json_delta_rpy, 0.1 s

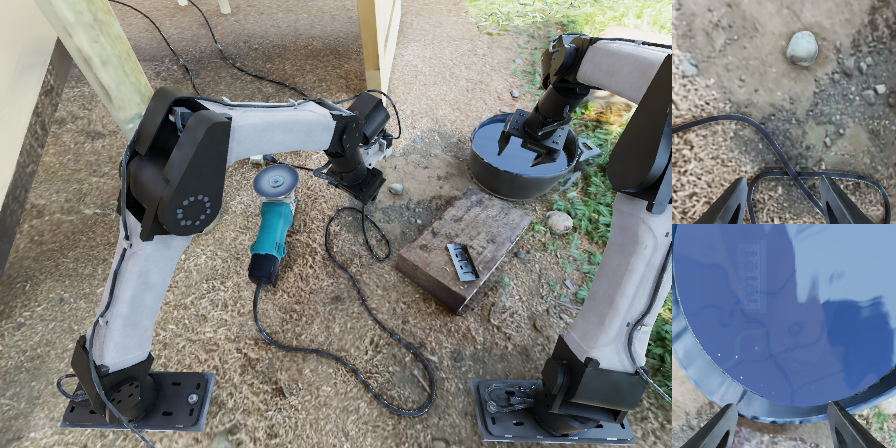R 478 -380 124, 25 -4 -97, -45 -89 -8, 68. L 408 -40 74, 28 -25 -93, -64 -77 2, 56. Camera -82 -4 600, 61 3 -79, 3 -100 -2

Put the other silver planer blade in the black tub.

{"right": {"position": {"x": -6.8, "y": 3.7, "z": 1.0}, "rotation": {"roll": -0.2, "pitch": 0.3, "yaw": 0.8}, "grip": 0.74}, "left": {"position": {"x": -3.6, "y": 6.7, "z": 8.1}, "rotation": {"roll": -0.5, "pitch": -0.5, "yaw": 0.5}, "grip": 0.61}}
